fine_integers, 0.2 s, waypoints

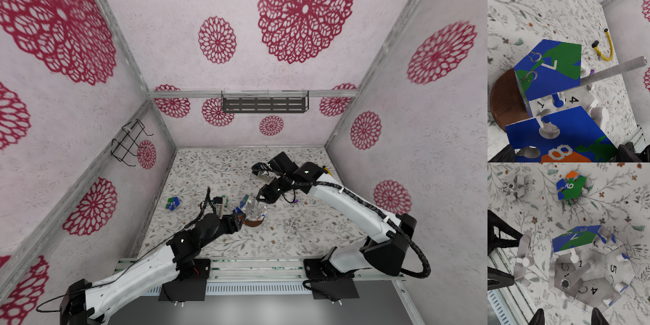R 233 -13 227, 7 55 -83, 76 -58 -31, 36. L 175 84 153, 58 -68 -46, -20 -66 72, 76. Camera -56 59 799, 64 0 -77, 0 -100 0
23304,-1298,22720,-23886,-10653,-4123,3593,17498,8372,15268,21461,886,8084,7623

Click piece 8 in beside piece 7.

23157,-1418,22957,-23300,-13620,-5926,3618,17475,8396,15250,21472,853,8106,3554
